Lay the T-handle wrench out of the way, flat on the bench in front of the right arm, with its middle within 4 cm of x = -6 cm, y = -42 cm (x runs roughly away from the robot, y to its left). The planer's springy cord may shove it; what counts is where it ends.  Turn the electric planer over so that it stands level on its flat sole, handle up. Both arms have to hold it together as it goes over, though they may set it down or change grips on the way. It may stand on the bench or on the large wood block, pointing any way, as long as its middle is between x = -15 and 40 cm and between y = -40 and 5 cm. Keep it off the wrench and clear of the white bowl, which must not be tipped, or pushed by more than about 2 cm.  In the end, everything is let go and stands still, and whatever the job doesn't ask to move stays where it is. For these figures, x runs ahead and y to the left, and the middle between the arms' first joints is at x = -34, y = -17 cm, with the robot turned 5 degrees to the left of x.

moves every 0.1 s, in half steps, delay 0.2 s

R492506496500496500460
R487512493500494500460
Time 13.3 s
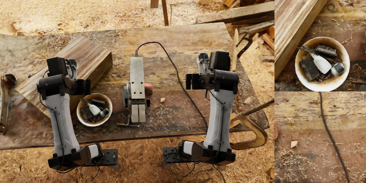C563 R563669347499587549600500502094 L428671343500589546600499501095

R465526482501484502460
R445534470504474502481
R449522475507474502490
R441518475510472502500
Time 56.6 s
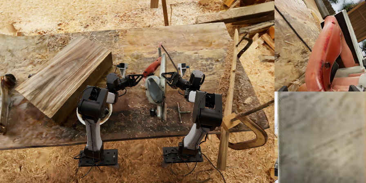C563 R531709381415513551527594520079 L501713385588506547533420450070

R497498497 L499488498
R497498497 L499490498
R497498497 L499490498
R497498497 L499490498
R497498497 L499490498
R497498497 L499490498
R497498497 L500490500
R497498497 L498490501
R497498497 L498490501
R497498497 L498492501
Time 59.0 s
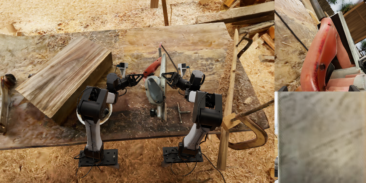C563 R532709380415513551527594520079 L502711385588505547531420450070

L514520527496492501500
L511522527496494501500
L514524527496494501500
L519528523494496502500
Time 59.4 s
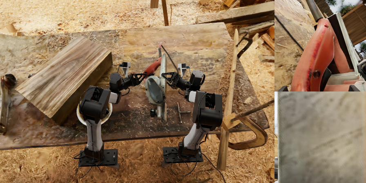C563 R532709380415513551527594520079 L505710386588504548531419450070

L518530522493496501500
L515528521493496501500
L512528521494494502500
L508528519494496502500
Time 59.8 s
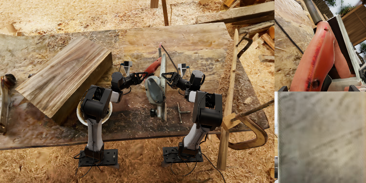C563 R532709380415513551526594520079 L508710387588503548531419450070

L505526516494496502500
L504528515494496502500
L503530513493496503500
L503530513493496503500
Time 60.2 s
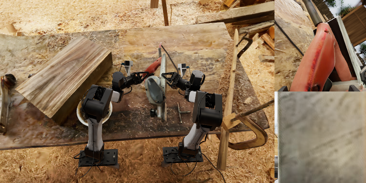C563 R532709380415513551526594520079 L509710388587503549531419450070

L503530513493496503500
L503528513494496502500
L503528513494496502500
L504528512494498502500
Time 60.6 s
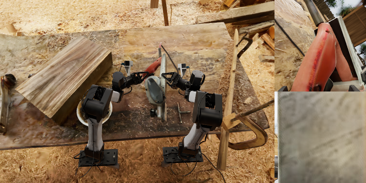C563 R532709380415513551526594520079 L508710388587503549531419450070

L504528512494498502500
L504526512494498502500
L504528512494498502500
L504528512494498502500
L504526512494498502500
L504526512494498502500
L503528513494496502500
L503524510494498502460
L503520510496498501460
L507514505498500501460
R502500506 L511502501504504499463
R502500506 L511502501504504499463
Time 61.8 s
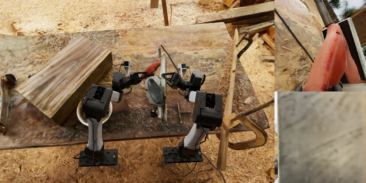C563 R532709380414513550526594521079 L507713389586506551533418454038

R502500506 L511502501504502499463
R502500506498504501490 L510502502503502503490
R502502506497504503490 L510500502
R501504507493502511490 L507500502498502510490
R498508507488502517490 L506498501494502518490
R496508508486502524490 L503496500489502524490
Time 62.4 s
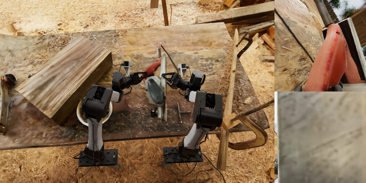C563 R532709380414512549525594521079 L507713389586506551533418454038

R495506507483502527490 L500494500489502527490
R488500507484504528490 L497490503487502528490
R483494508483506529490 L491484505487502528490
R471488508480508526490 L478480505487502526490
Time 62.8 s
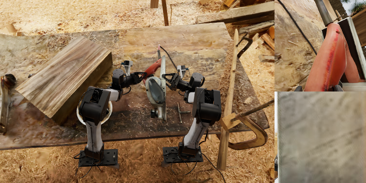C563 R531711379412506547516597516079 L506713388584518551542419459038

R458480508479510525490 L467476506489502522490
R446476510481512521490 L456476510493502516490
R439474513484516518490 L453474512497502513490
R437472515487516516490 L450474515502500509490
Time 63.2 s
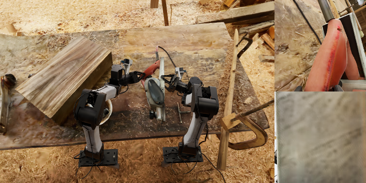C563 R528713378411501545507599513079 L503713387584531546549421464038

R439472516489516514490 L450472515505500506490
R441468517492516512490 L451468516508498504490
R443464518494516512490 L453464518513498503490
R441462519497514513490 L451460516514496501490
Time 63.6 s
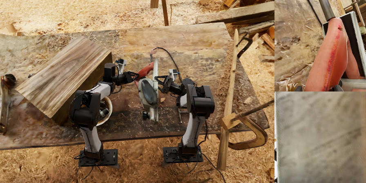C563 R519714377411501546505600507079 L494714386583536542551420468038

R440460518497514513490 L450460515515496503490
R439462516497514513490 L449458513515496503490
R437460518497512513490 L448460512515494503490
R437460518499512511490 L446458513515494503490
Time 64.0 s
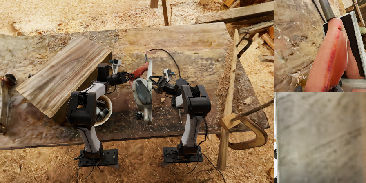C563 R511715377411502546505600506079 L486715386583536542551420468038

R435460519499512511490 L446458513515494503490
R437460520499512511490 L447458514515496503490
R437460520502512512490 L450456515518496503490
R435460522502512512490 L449456513518496503490
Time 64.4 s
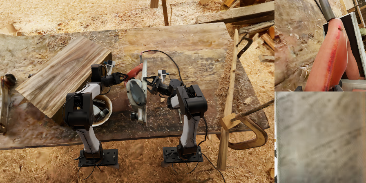C563 R502715376411503545505600505079 L477715385583536543551419470038

R434460520502510512490 L449456513518496503490
R434460520504510512490 L449456513518498503490
R438460522504510512490 L453456512518498503490
R450460520504510512490 L464456513518500503490
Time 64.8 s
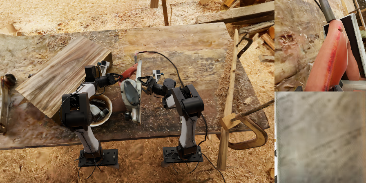C563 R494715376410504544506600504079 L469715385581536545552419471038

R459464523508510509490 L474460513521498501490
R466468522511510507490 L481464515522498498490
R470468524511508507490 L486466514523498497490
R475472523513508503490 L493472513525498495490
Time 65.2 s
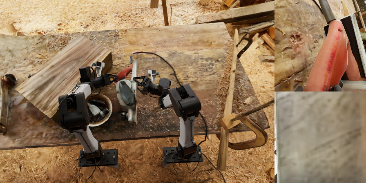C563 R489715376410504543506600504079 L463715384581536547552419472037

R479476522516506500490 L503490503517498492480
R484480521519506498490 L512514496508500488500
R500500500500500500490 L500500500500500500500
R500500500 L500500500500500500500
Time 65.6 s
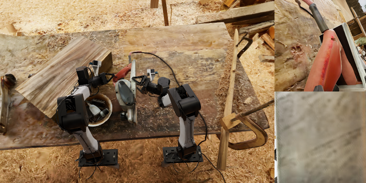C563 R487715377409505541507600505079 L460711386579529554553423464000

hold
hold
hold
L500502500498500501540
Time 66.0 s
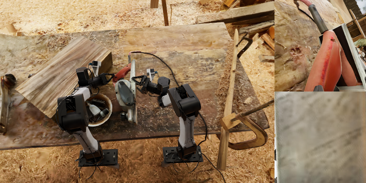C563 R487714377408504540507600506079 L460711386579528555552423464000

L500502500498500501540
L500504500498500501540
L500504500498500501527
L500504500498500501520
L500504500498500501508
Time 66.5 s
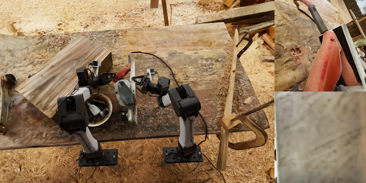C563 R487714377408504540507600506079 L460711386579528555552423464052

hold
hold
hold
hold
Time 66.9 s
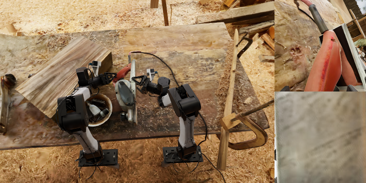C563 R487714376408504540507600506079 L460711386579528555552423464066

hold
hold
L501500502
L506504498499500498500
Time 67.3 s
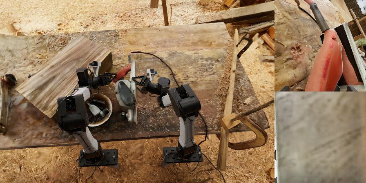C563 R487714376408504540507600506079 L460712386579528555553423464066

L509508495
L512514490496500495500
L514522486493500495500
L516524485492500493500
L516522487492500493500
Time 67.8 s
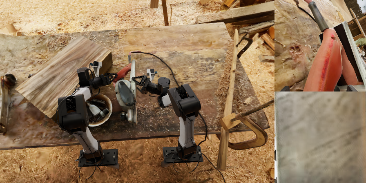C563 R487714376408504540507600506079 L461712385579528554552423464066

L512520490493498495500
L510520490493498495500
L510522490492498493500
L508522491492498493500
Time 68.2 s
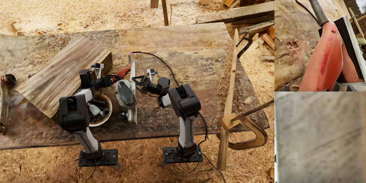C563 R487714376409504540507600506079 L464714383580528553551421466066

L508520491493498495500
L507520492493500495500
L503520495495500497500
L503518495495500497500
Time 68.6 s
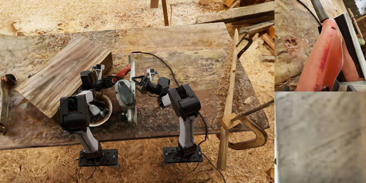C563 R487714376409504540507600506079 L465715382580528553550420467066

L503520495493500498500
L503520495493500498500
L503520495492500496500
L502520493492500496500
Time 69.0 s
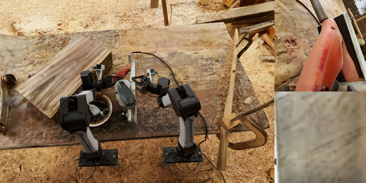C563 R487714376409504540507600506079 L465715382580527553550420466066

L501520494493500498500
L501520494493500498500
L501520494493500498500
L501520494493500498500
L502520493493500498500
L501520494493500498500
L501520494493500498500
L501520494493500498500
L501520494493500498500
L502524493493500498500
L502528490493500498500
L504526489493500498500
L505520491
L506504495
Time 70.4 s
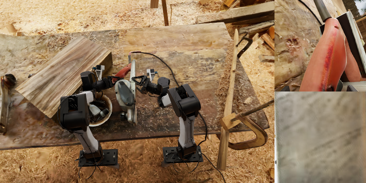C563 R487714376409504540507600506079 L465717382580528554550419468066

L507498497
L507496497502504499460
L506492498502504499460
L502496499498500501460
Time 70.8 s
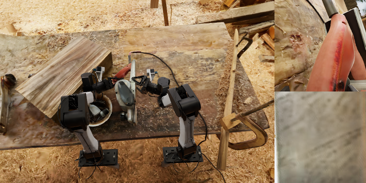C563 R487714376409504540507600506079 L464719382579529554550418470066

L497502503500498503460
L497502503500498503460
L497502503500498503460
L497500503
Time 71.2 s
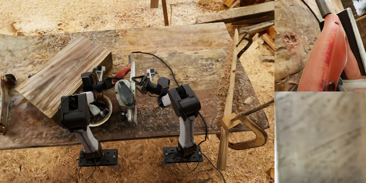C563 R487714377409504541507600505079 L466717381581526552547417469043

L497500503
L497500503
L497500503
L497500503
L497502503
hold
R500500500500500500516
R500500500500500500516
R504500499500502500515 L500502500
R517498502523504494500 L495510507492494499490
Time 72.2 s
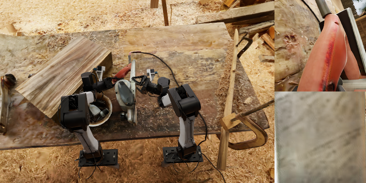C563 R486715376409505540505600499086 L466717381582526551547418466042

R531498503535504490500 L491514508487490500490
R540498499541504487500 L491514508487490500490
R548496492544502485500 L492514509487490500490
R554496487544502485500 L492514509487490500490
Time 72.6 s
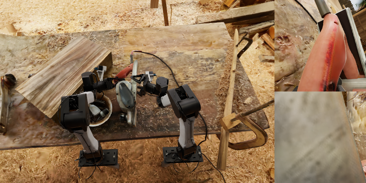C563 R485715375408506539500599485094 L467716380584524549546420462042

R557496488547502485500 L491514508487490500490
R556498486547500485500 L491514508487490500490
R553498483549500484500 L491514508487490500490
R553496483550500483500 L492514509487490500490
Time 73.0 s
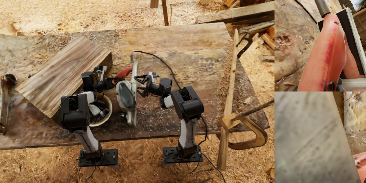C563 R490714374409507540500598482094 L467716380584524549546420461042

R553502480552500476500 L492514509489490499490
R554506477556500468500 L492512509489490499490
R556516470556500455500 L492512509489490499490
R558526466556502442500 L491514508487490500490
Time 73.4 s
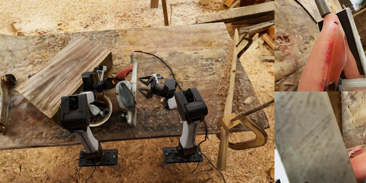C563 R496714371409508541501598482094 L467716380584524549546420461042

R558532466554502433500 L491514508487490500490
R560542469550502429500 L491514508487490500490
R560542475546502424500 L492512509489490499490
R558542476541502420500 L492512509489490499490
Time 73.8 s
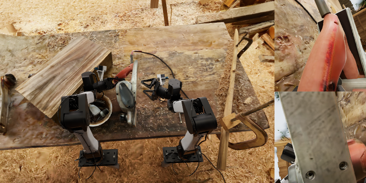C563 R502711365412518544515598490094 L467716380584524549546420461042

R552526481538500420500 L492512509489490499490
R546506491538498420500 L491514508487490500490
R532484505537494421500 L491514508487490500490
R524470511534492421500 L491514508489490499490
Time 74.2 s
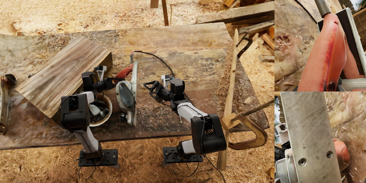C563 R508710361422537550539592493094 L467716380584524549546420461042

R516464520532490422500 L492512509489490499490
R513462526530490422500 L492512509489490499490
R516478526526490430500 L491514508487490500490
R509480534526488430500 L491514508487490500490
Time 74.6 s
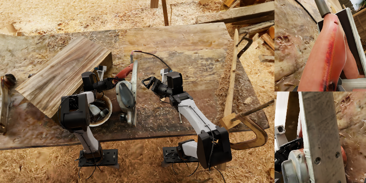C563 R507700361432550554557582495094 L467716380584524549546420461042

R506482542523488427500 L491514508489490499490
R502490544523486433500 L492512509489490499490
R497494554523484430500 L492512509489490499490
R497502559519486425500 L491514508487490500490
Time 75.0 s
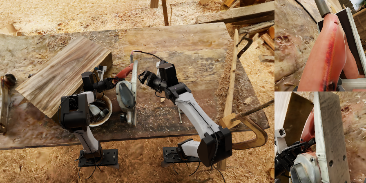C563 R503688364445561557573569496094 L467716380584524549546420461042

R486508568518484421500 L491514508487490500490
R485514571520484420500 L491514508489490499490
R494532566518484421500 L492512509489490499490
R499544565517484422500 L492512509489490499490
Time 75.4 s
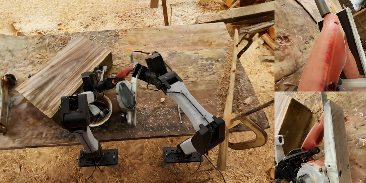C563 R497681370459570559584554495094 L467716380584524549546420462042

R497552567515484423500 L491514508487490500490
R494556569512482423500 L491514508487490500490
R491560569512482423500 L491514508489490499490
R493564568511482424500 L492512509489490499490
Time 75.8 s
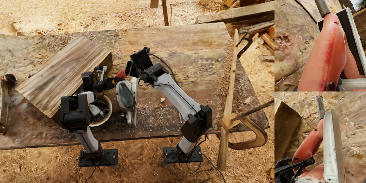C563 R492683375477576561593535492094 L467716380584524549546420462042

R504556556510480433500 L492512509489490499490
R507552553508478437500 L491514508487490500490
R510548551506478441500 L491514508487490500490
R504546553506476444500 L491514508489490499490
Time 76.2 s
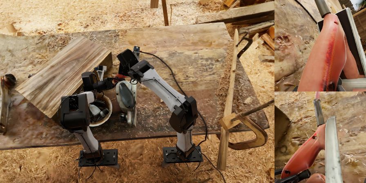C563 R487689380493578563598517490094 L467716380584524549546420462042

R505548545504474448500 L492512509489490499490
R510550541502474452500 L492512509489490499490
R510546541502474455500 L491514508487490500490
R508544545502474458500 L491514508487490500490
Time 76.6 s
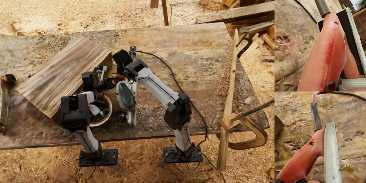C563 R486691383501577564599508488094 L467716380584524549546420462042

R507544543500474459500 L491514508489490499490
R508546542499472460500 L492512509489490499490
R510546541500472462500 L492512509489490499490
R511542540500472462500 L491514508487490500490
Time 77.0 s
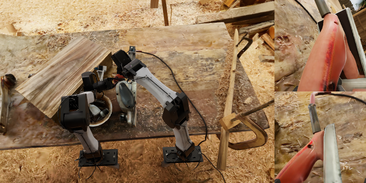C563 R486692385504576565599505487094 L467716380584524549546420462042

R511542540500472462500 L491514508487490500490
R511544540500472464500 L491514508489490499490
R511542540500474464500 L492512509489490499490
R511542540500474464500 L492512509489490499490
